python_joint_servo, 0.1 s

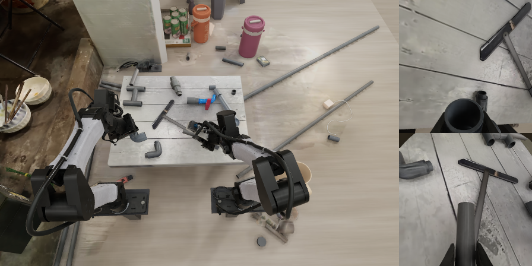R joints 17 71 21 5 -32 -46, 254 -60 351, 43 68 -60, 90 -34 26, 22. L joints 0 69 47 -49 16 -22, 254 187 392, 33 -26 -91, 28 -89 36, 33. Camera -178 -49 1177, 47 -3 -88, -3 -100 2
right.servo_j([0.292, 1.243, 0.370, 0.090, -0.551, -0.799])
right.gripper.move(0.022)
left.servo_j([-0.001, 1.207, 0.829, -0.856, 0.272, -0.380])
left.gripper.move(0.033)

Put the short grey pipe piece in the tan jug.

right.servo_j([0.249, 1.024, 0.361, -0.048, -0.579, -0.748])
right.gripper.move(0.009)
left.servo_j([-0.189, 1.183, 0.815, -0.847, 0.198, -0.623])
left.gripper.move(0.021)
